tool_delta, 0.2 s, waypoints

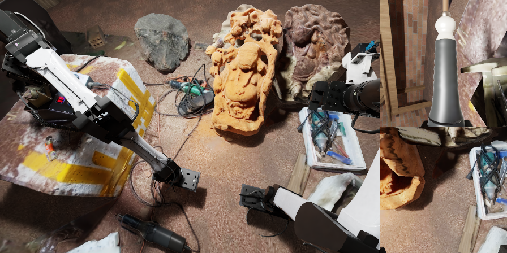R 323 397 234, 12 88 46, 97 0 -26, 95. L -611 310 343, -91 40 -14, 38 91 16, 29. Camera 860, -13 90 42, 99 14 0

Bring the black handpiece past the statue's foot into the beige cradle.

R500500500500500500501 L506517507492504496471
